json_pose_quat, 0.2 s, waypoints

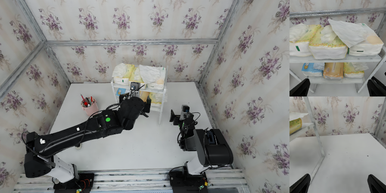R 363 -301 120, 98 1 -18, -1 -100 -7, 93. L 291 -42 365, 94 -22 -27, -23 -97 -1, 93. Camera -133 -61 870, 64 -2 -77, -2 -100 1
{"right": {"position": [0.363, -0.301, 0.120], "rotation": [0.025, -0.768, 0.025, -0.639], "gripper": 0.093}, "left": {"position": [0.291, -0.042, 0.365], "rotation": [0.067, 0.792, -0.094, 0.599], "gripper": 0.093}}

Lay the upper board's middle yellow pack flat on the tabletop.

{"left": {"position": [0.293, -0.040, 0.367], "rotation": [0.062, 0.793, -0.088, 0.600]}}
